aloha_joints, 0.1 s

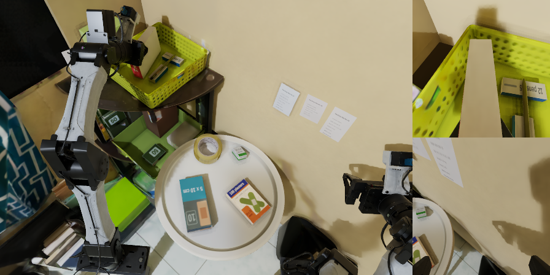R joints -42 38 64 -68 -35 -27, 188 -347 394, 83 2 -55, 2 -100 0, 95. L joints 1 118 133 -49 15 9, 564 277 430, 80 -24 -55, -29 -96 1, 30. Camera -83 31 960, 53 3 -84, 7 -100 1
[0.026, 2.065, 2.316, -0.857, 0.269, 0.162, 0.32, -0.726, 0.667, 1.115, -1.186, -0.605, -0.475, 1.00]

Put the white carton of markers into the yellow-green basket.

[0.026, 2.060, 2.311, -0.864, 0.262, 0.160, 0.25, -0.726, 0.667, 1.115, -1.186, -0.605, -0.475, 1.00]
